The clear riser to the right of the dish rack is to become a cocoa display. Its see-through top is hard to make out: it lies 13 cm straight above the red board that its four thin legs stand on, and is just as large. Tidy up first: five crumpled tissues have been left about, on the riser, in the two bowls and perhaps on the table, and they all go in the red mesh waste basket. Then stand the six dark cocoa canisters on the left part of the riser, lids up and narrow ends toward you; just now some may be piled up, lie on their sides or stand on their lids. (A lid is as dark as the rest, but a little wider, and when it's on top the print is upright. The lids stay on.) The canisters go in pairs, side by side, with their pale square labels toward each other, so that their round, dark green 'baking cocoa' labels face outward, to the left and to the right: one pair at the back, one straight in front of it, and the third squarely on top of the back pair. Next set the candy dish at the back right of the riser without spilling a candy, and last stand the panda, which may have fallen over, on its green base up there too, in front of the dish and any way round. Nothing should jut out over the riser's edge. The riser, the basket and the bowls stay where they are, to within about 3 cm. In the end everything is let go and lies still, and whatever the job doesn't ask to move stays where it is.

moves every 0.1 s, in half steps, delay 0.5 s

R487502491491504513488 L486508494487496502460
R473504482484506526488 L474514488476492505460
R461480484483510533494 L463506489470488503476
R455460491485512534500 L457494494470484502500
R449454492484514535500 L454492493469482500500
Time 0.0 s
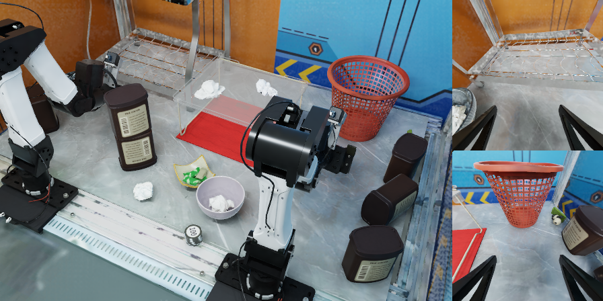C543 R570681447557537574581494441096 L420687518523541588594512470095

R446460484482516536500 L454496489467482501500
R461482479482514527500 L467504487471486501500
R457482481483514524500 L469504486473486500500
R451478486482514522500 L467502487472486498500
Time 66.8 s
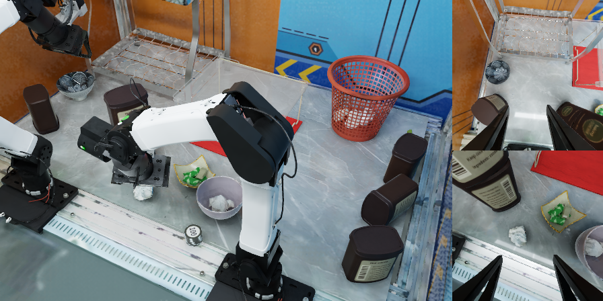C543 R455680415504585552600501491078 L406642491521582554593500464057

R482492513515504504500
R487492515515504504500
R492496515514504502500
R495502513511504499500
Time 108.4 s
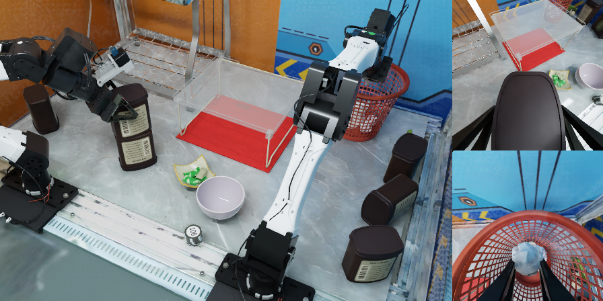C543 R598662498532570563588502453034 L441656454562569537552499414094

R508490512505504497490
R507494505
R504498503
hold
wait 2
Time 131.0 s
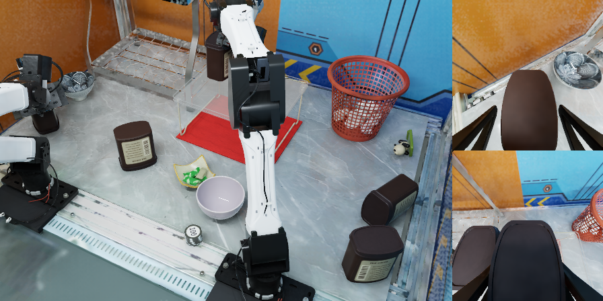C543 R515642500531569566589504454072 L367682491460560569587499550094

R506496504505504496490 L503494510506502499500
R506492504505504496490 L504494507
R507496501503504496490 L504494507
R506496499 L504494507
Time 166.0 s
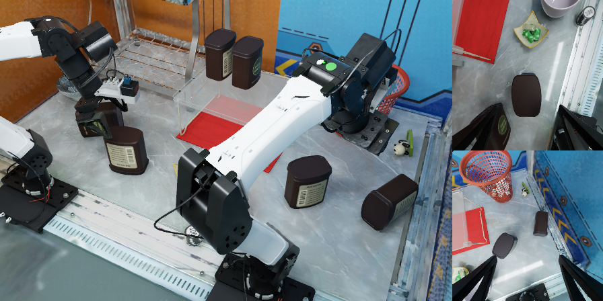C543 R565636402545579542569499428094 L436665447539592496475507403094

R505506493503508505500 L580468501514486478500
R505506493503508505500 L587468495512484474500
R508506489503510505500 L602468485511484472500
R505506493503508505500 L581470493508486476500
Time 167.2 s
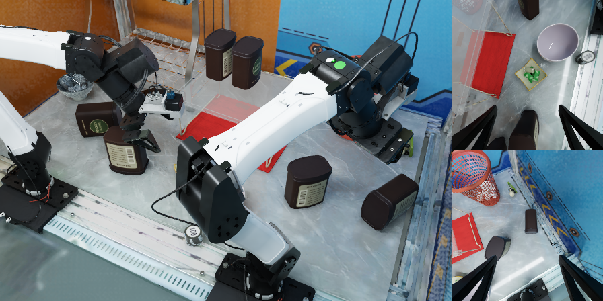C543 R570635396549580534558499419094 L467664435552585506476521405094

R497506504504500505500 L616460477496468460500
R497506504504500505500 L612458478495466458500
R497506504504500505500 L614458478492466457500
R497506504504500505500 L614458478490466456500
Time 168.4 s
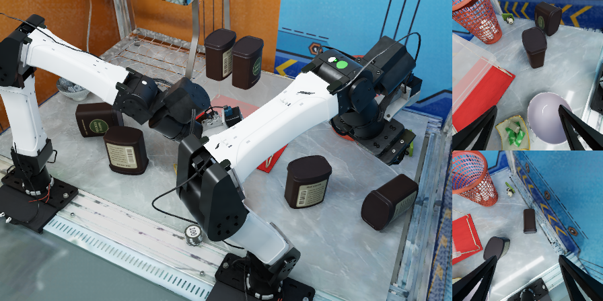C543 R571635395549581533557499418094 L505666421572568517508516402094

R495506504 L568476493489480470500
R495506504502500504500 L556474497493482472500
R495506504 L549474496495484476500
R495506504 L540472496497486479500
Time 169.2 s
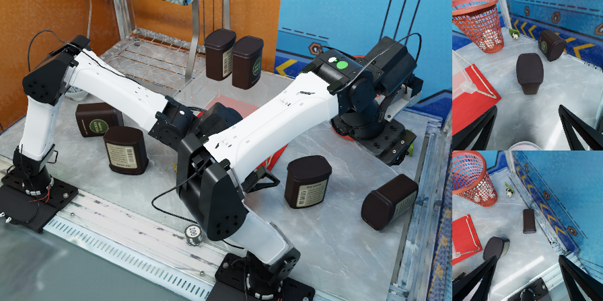C543 R571635395549581532556499417094 L526670417580556523526504403094

R496506502 L530486503498490487500
R496506502 L528482502500490487500
R496506502 L521480501500492487500
R496506502 L518476500500492487500
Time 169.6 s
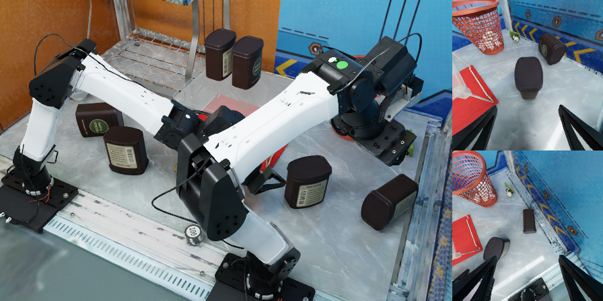C543 R571635395549581532555499417094 L529671417581554524528502404094

R495506504 L516474501500492487500
R495506504 L515476499500492487500
R497506504 L515476499500492487500
R498506501 L515476499500492487500
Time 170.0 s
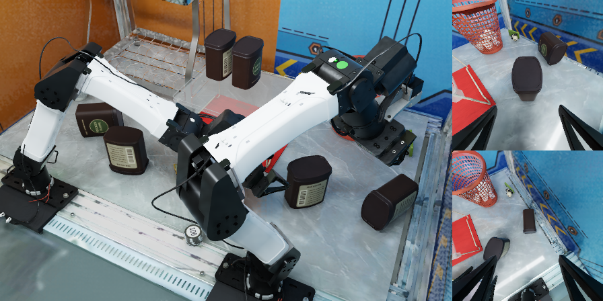C543 R571635395549581532555499417094 L531673416580554524528502404094

R496506502 L514478502498492487500
R496506502 L514478502499492489500
R497506504 L513478500499492489500
R496506502 L513478500499492489500
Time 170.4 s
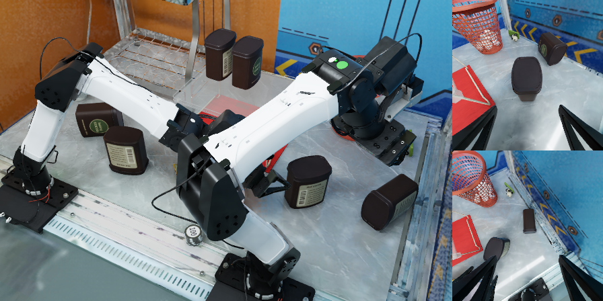C543 R571635395549581532555500417094 L531673416581554524528501404094

R495506504 L513478500499492489500
R497506504 L513478500499492489500
R496506502 L513478500499492489500
R496506502 L513480500499492489500
R496506502 L510486502500494491500
R497506504 L505492502502496495500
R496506502 L504496498
R495506504
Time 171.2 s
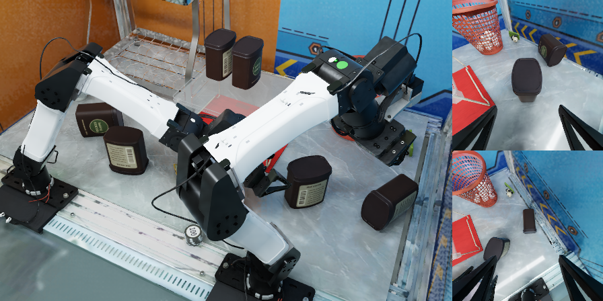C543 R571635395549581532555500417095 L532672416581553525529501404094

R497506504 L503500496
R496506502 L503498496
R496506502 L502498495
R496506502 L502496495
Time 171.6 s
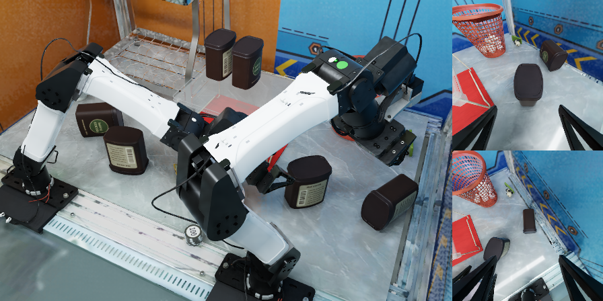C543 R571635395549581532555500417095 L533670417582550527532500405094

R496506502 L502498495
R496506502 L502498495
R495506504 L502498495
R495506504 L520514499499504498500
R496506502 L538528501501508497500
R496506502 L554544509499508498500
R496506502 L553548512500506500500
R496506502 L543532519
R496506502 L538518519
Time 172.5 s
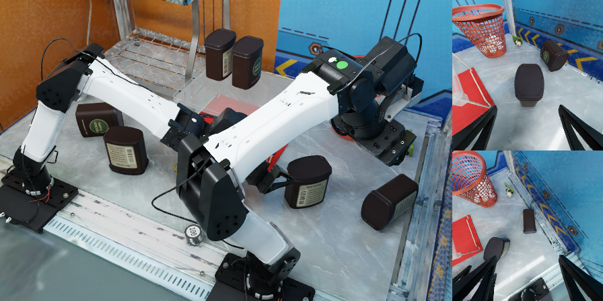C543 R571635395549581532555500417095 L533670417582550528532500405094

R496506502 L534508515
R497506504 L533508513
R496506502 L526514512
R496506502 L519516511
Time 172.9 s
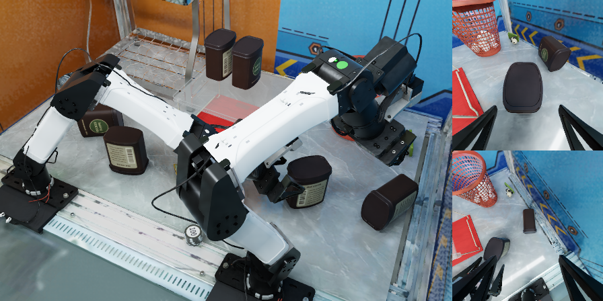C543 R571635395549581532555500417095 L540678417582550526531499405094

R496506502 L517514512
R497506504 L517510512
R495506504 L518508514
R497506504 L518510514
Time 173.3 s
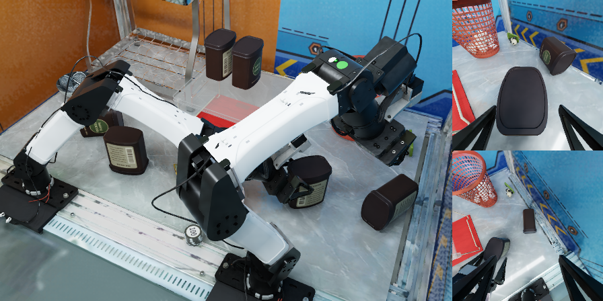C543 R571635395549581532555500417095 L546680419583549526531498405094

R496506502 L515512513
R496506502 L509510509
R496506502 L504508509
R496506502 L502506508
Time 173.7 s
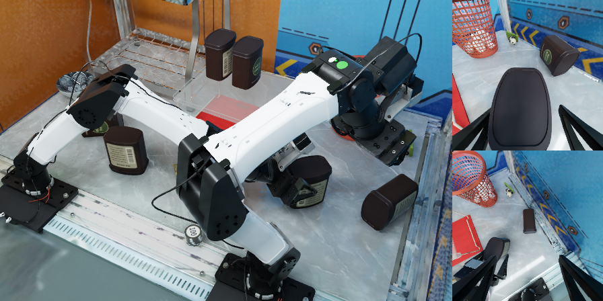C543 R571635395549581532555500417095 L548682420583549526531498405094

R496506502 L502504508
R495506504 L502504508
R495506504 L502504508
R496506502 L502504508
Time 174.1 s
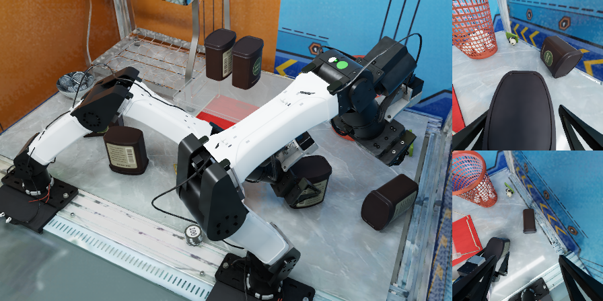C543 R571635395549581532555500417095 L549683420583549526531498405094

R498506501 L502504508
R498506501 L502504508
R496504502 L500504504
R496504502 L500504500
R496504502 L499504498
R498504501 L499504498
R498504501 L499504498
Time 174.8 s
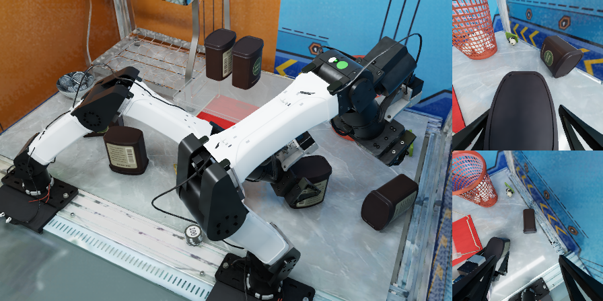C543 R571635395549581532555500417095 L550683421584549525530498405094

R498504501
R498504501 L499504498
R498504501
R498504501
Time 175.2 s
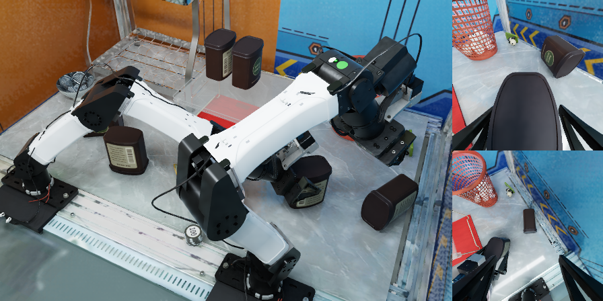C543 R571635395549581533555500417095 L550683421584549525529499404094

hold
hold
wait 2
L499498498500500500460
L500498500500500500460
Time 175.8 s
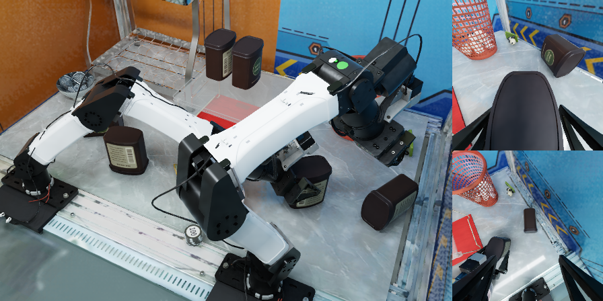C543 R571635395548581533556500417095 L550683421583549525529499404094

L501498497500500500460
L501498497499502498460
L501498497499502498460
L501498497499502498460
L501464497499500498490
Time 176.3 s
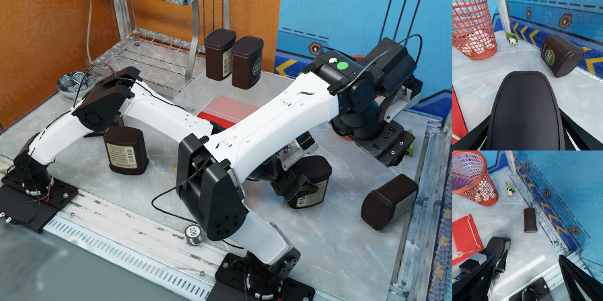C543 R571635395548581533556501417095 L550683421583549525529499404073

L500428500500498496490
L487386502497496490490
L478346504494494483490
L479348503495494480490
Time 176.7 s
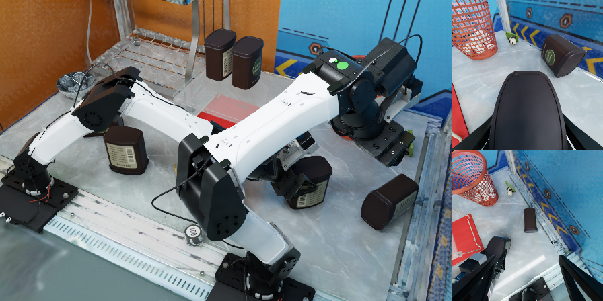C543 R571635395548581533556501417095 L550683422583549525529499404070

L490354503495494476490
L472346502493492472490
L447338506492490475490
L453350508492490475490
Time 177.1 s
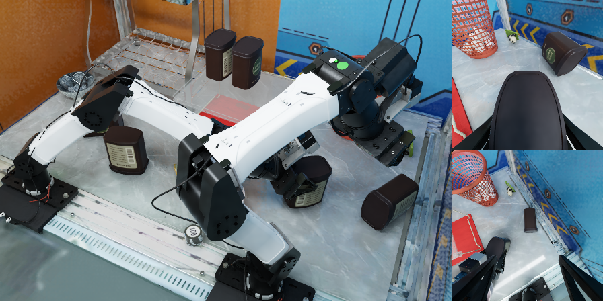C543 R571636395548581533556501417095 L549683422581553526529501404070

L475360508493490472490
L461358510493488472490
L428364513491486478490
L433376513492488479490
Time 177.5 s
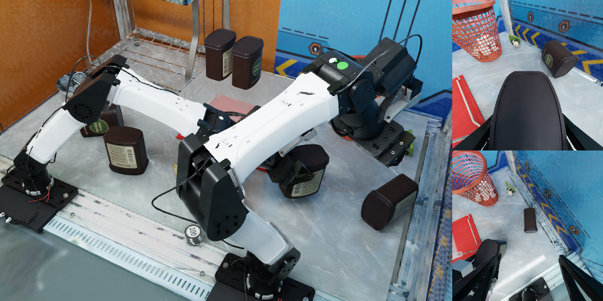C543 R571636395548581533556501417095 L545674422580554526530500405070

L425356519493486477490
L418350524492484475490
L408368534495482480490
L409376542495480480490
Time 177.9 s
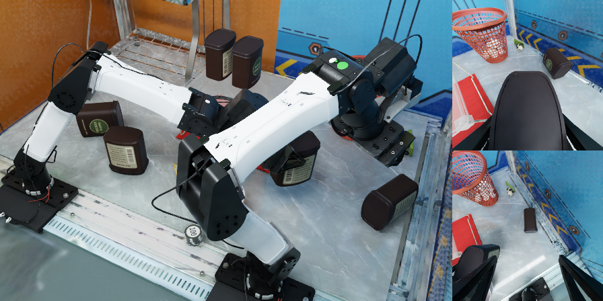C543 R571636395548581533556501417095 L538665424580553527533498406070

L419386544495480480490
L424402553497478481490
L425410566498474483490
L428412576500472482490
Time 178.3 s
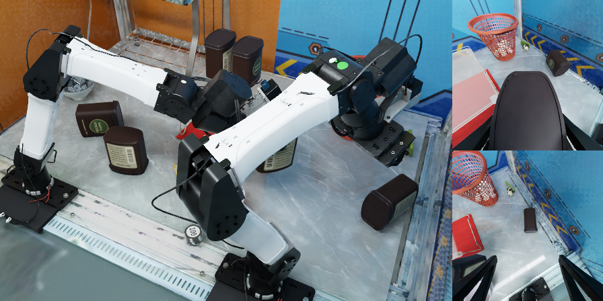C543 R571636395548581533556501417095 L526654426579554529537496407070

L431414583500470482490
L433416586502468481490
L435420585502468481490
L437426589504466480490
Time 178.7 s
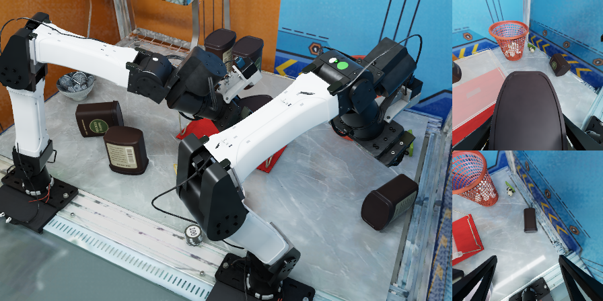C543 R571636395548581533556501417095 L515645430578554533542495409070

L436432592504466480490
L439434593504466480490
L439436594506464481490
L441436594508464480490
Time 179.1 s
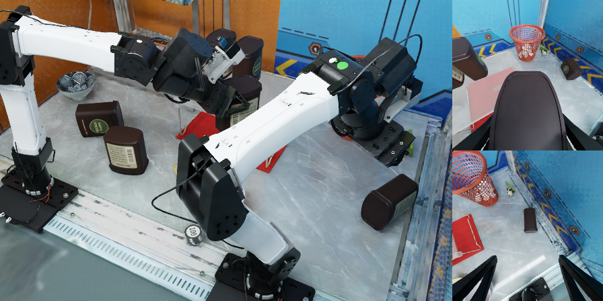C543 R571636395548581533556501417095 L506639441573553542552496415070

L441438589508464480490
L440444592507464479490
L441446594507462479490
L444448590509464478490
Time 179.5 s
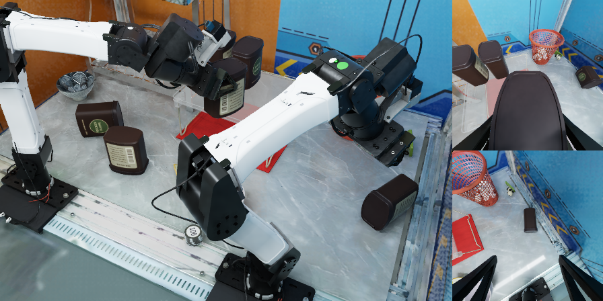C543 R571636395548581533556501417095 L499636454567553552563497423070

L450456589511464477490
L456468586511466477490
L465466569510472475490
L477478554512478474490
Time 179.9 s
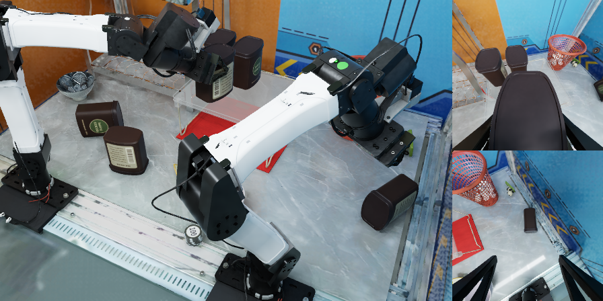C543 R571636395548581533556501417095 L493635468558552563574498433070

L491492540510482475490
L494502529509486478490
L497502526510488479490
L499496521508490480490
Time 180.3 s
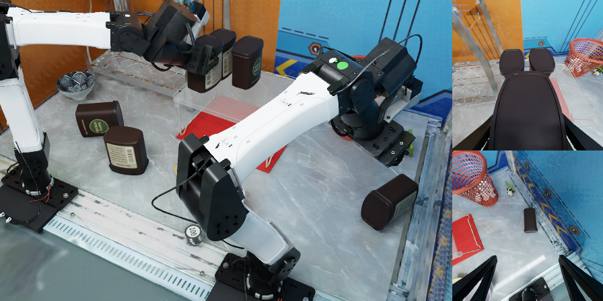C543 R571636395548581533556501417095 L486638481548551571583500444070

L500494518509492482490
L496488515506492486490
L495484513505492488490
L495482512505494488490
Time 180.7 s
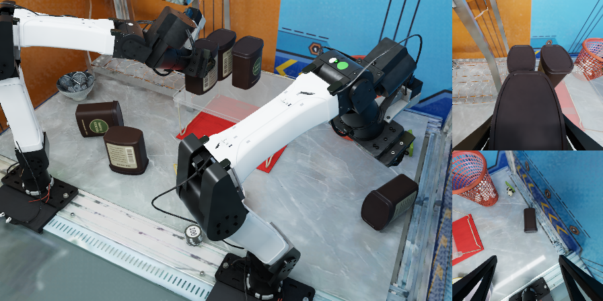C543 R571636395548581533556501417095 L484644486545550574586500448070

L495480509505494488490
L494484510505494491490
L493490508504494494490
L492496506502496495490
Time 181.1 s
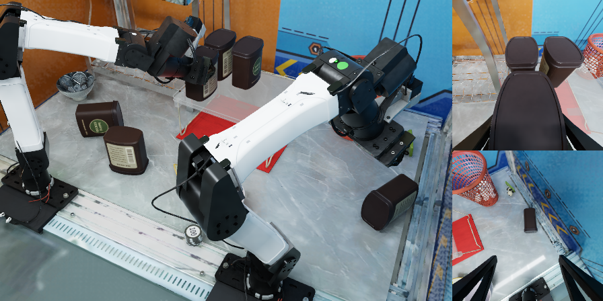C543 R571636395548581533556501417095 L484649486544551574586500449070

L490498507503496496490
L492498506503496496490
L492498506503496496490
L490498507503494496490
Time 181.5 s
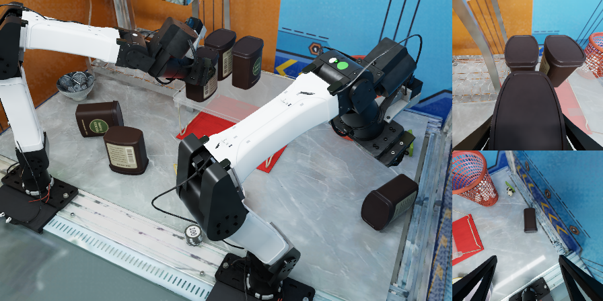C543 R571636395548581533556501417095 L484650486544551574586500449070

L492498506503494496490
L492496506503496496490
L490498507503496496490
L489498505503496496490
L491498504503496496490
L492496506503496496490
L489498505503494496490
L491498504503496496490
L489498505503496496490
L489496505503496496490
L489498505503496496490
L489498505503496496490
L489496505503496496490
L489496505503496496490
L489498505501496497490
L489496505503496496490
L489496505503496496490
L489498505501496497490
L489498505501496497490
L489496505503496496490
L489496505503496496490
L489496505503496496490
R506510504503498496500 L489498505501494497526
R513518509505496493500 L489498505501494497526
R518536509508496489500 L492498502501496497522
R525540510512494483500 L494498496
R527548509513494480500 L486494489502496499500
R532552511514492478500 L478490482501496502500
R533554513514492478500 L464480467499494503500
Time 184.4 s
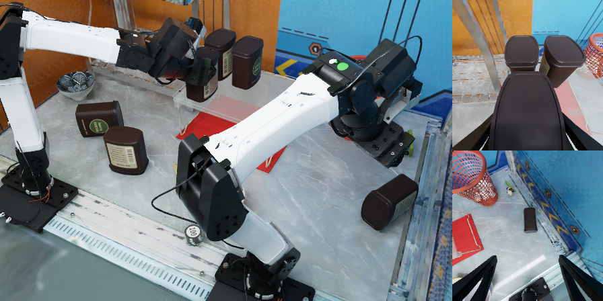C543 R571637395548582533556501417095 L485650487544550574586500449083

R536556514514492475500 L450470453500494504500
R537544515513492476500 L443454439500494504500
R535532516512492479500 L436448433500496504500
R535520516510492479500 L437452435499496507500
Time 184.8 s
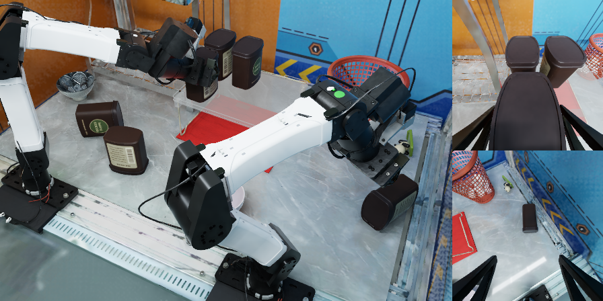C543 R572648394549580534556501417095 L484650487543550575586500450094

R533518517509494482500 L430450443495502512500
R529518517508496485500 L420450450492508515500
R526514516506496486500 L416456456491512518500
R526512516505496488500 L406472473487514520500
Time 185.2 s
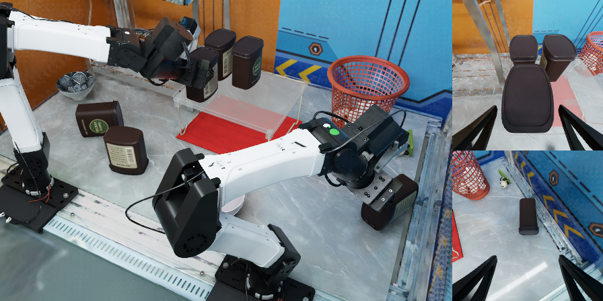C543 R574663394552577538558501418095 L479645478542552574586502449094

R526512516505496491500 L403490488485516523500
R524508517505496491500 L407502497483516524500
R520508517505496493500 L404510509483512524500
R516508514504496494500 L406520513482512522500
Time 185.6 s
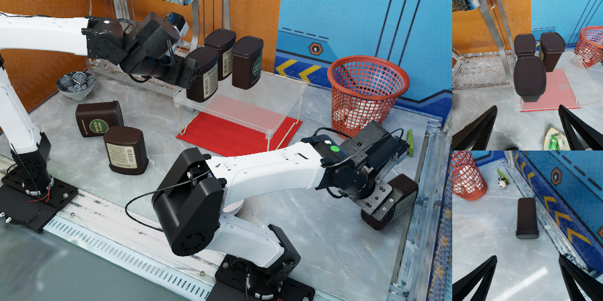C543 R577669395555574540558501419095 L471638471542556572584505447094

R515506513504498494500 L409524514482510522500
R512502512 L408526512482508518500
R509498509503498496500 L410526511481508516500
R505496506 L412528512481506516500
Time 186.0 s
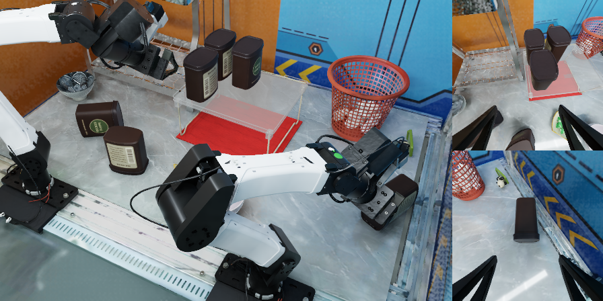C543 R579673396555573540559500419095 L460635471542562566582507443094

R505494506 L414526511481502511500
R505494506 L417526512480502510500
R505494506 L419526511481500507500
R505494506 L419524513482496504500
